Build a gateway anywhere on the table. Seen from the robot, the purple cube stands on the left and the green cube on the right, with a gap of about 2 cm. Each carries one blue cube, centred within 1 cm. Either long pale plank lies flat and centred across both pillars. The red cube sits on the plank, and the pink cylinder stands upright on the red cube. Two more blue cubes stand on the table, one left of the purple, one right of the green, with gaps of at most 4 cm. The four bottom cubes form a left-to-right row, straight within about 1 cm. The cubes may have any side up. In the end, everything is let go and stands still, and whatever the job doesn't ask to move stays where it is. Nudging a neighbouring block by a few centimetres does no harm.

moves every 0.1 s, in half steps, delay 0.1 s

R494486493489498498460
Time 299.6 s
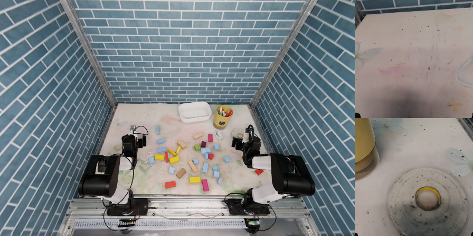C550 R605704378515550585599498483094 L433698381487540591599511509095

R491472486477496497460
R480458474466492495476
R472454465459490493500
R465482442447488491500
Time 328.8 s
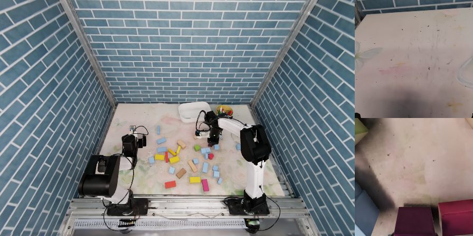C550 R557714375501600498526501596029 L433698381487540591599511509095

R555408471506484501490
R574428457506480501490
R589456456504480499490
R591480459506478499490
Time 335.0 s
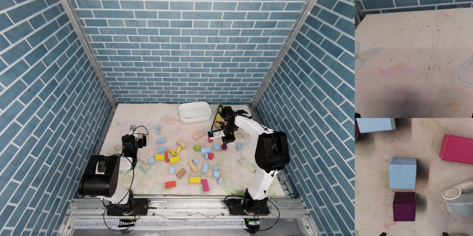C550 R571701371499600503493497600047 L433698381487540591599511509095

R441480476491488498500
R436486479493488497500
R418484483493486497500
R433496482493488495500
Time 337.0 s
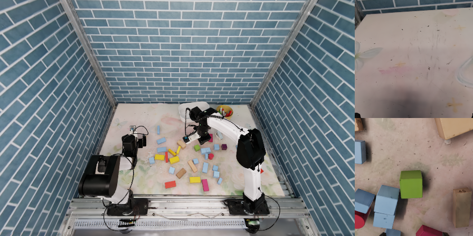C550 R535698369498600502463497593047 L433698381487540591599511509095

R494532491497496495500
R495526489497498495500
R497524488495498495500
R497522488495498495500
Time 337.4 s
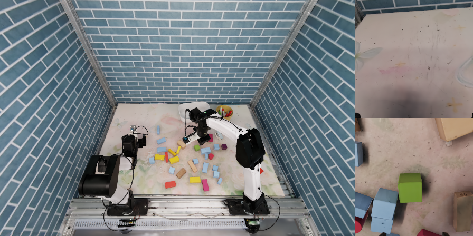C550 R535700369498600502463497593047 L433698381487540591599511509095

R497520488495498495500
R497520488495498495500
R497520488495498495500
R497520488495498495500
R497520488495498495500
R498520490497498495500
R500516492
R501508496
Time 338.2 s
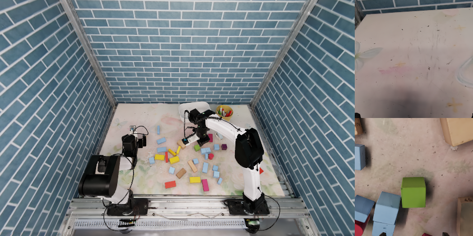C550 R534702368499600500462499592047 L433698381487540591599511509095

hold
hold
hold
hold
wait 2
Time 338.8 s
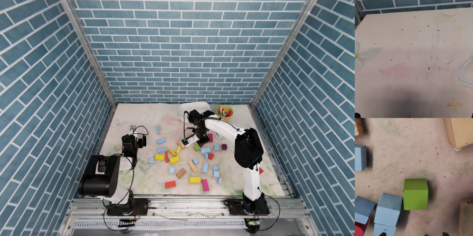C550 R534702367500600500462500592047 L433698381487540591599511509095

hold
hold
R493520506
R486540511
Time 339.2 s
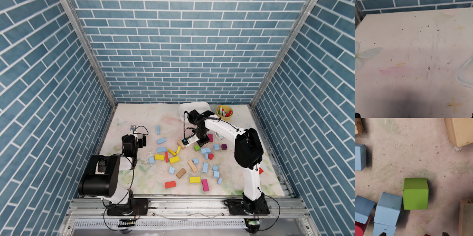C550 R534702367501600501461500592047 L433698381487540591599511509095

R484558512498502500500
R486566509
R491554506
R493540504
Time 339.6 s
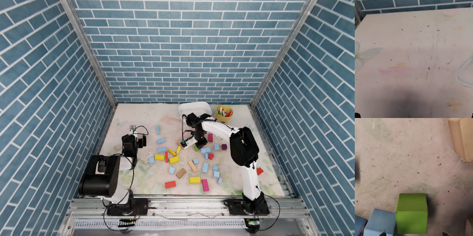C550 R533712368502600498462502592047 L433698381487540591599511509095

R493530506
R493526506
R493526506
R495526505
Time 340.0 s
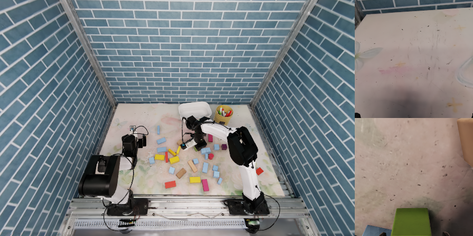C550 R533716368502600499462501592047 L433698381487540591599511509095

R497520503500502502469
R497510503500502502469
R497504503500502502483
R497504503500502502488
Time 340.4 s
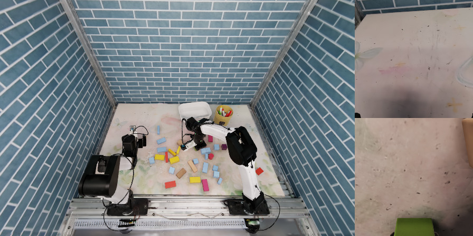C550 R533719368501600500462501593029 L433698381487540591599511509095

R497504503500502502488
R497504503500502502488
R497484503
R497466503
R498428502
R502392502500504502490
R531392499502510502490
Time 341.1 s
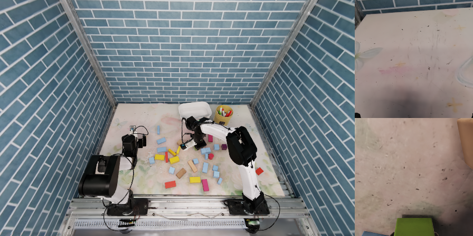C550 R532716368502600499463501593029 L433698381487540591599511509095

R559402491502514502490
R580418484502516502490
R598442489502518502490
R602464490502518500490
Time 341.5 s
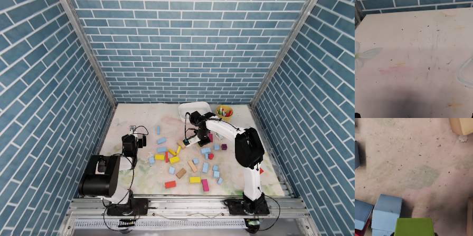C550 R541704367501600500470500595029 L433698381487540591599511509095

R599476492504516501490
R594478498507514503490
R591474504511512504490
R592472506513510503490
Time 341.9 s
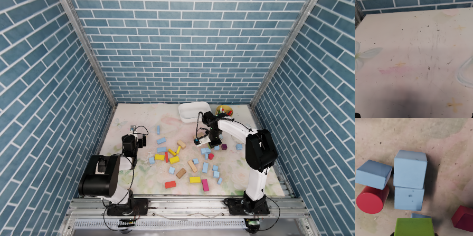C550 R557705365502600498481503598029 L433698381487540591599511509095

R592474506513510503490
R591476504511510504490
R591478504511510504490
R561478507511504504490
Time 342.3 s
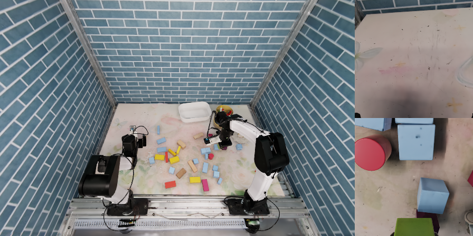C550 R571705364502600499490501600029 L433698381487540591599511509095

R561480505511504504490
R567482506511504504490
R574482502509506502490
R570494513511508502490
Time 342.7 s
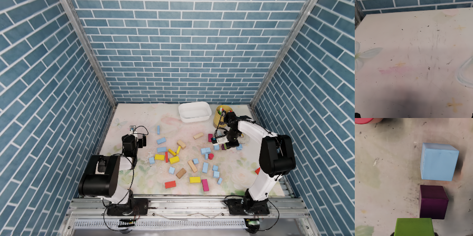C550 R580705364502600500495500600029 L433698381487540591599511509095

R552504521511506504490
R538512522511502504490
R525508519509500502490
R513514520505500503490
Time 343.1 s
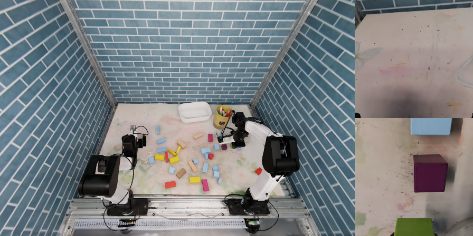C550 R590707366502600504501496600029 L433698381487540591599511509095

R504518518
R504520518
R504514518
R503508516
